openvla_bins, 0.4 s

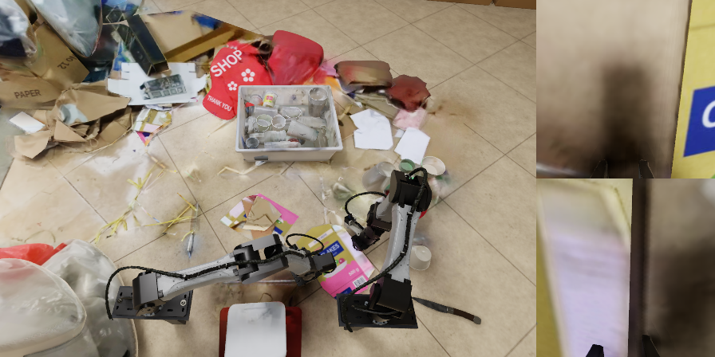R 370 282 1242, -15 56 82, 84 -36 40, 26. L 151 383 1179, 12 43 90, 89 -44 9, 22. Camera 1217, 0 -53 -85

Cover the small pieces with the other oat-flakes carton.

121 130 126 130 129 129 72 128 128 128 128 128 128 62
